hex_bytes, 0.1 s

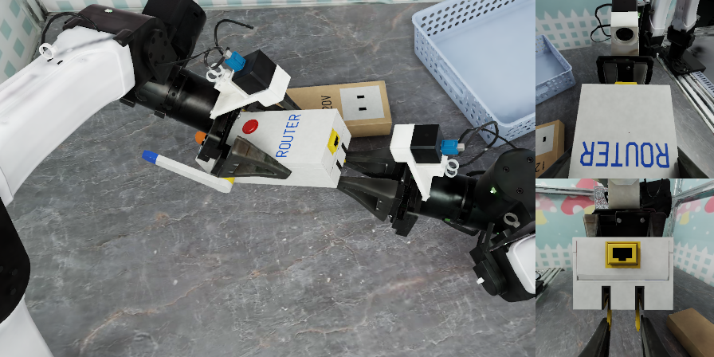R 46 539 293, -95 -7 29, 29 -1 96, 27. L -24 500 315, 87 43 -26, -29 0 -96, 72. Camera 713, -8 88 47, 100 9 0

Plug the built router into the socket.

7F97FF80F7FD81E811BC37FF805800800800800A88
